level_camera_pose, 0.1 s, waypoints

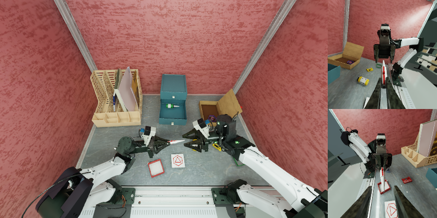R 107 538 243, -98 18 -5, 0 26 96, 45. L 22 554 237, 99 -14 8, 4 -29 -96, 13. Camera 799, 1 78 63, 100 -1 0
R527635311402518495500526596045 L505638309599486508504471404013

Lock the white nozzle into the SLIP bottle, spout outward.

R526635311402519495500529596044 L505638309599486508504471404000
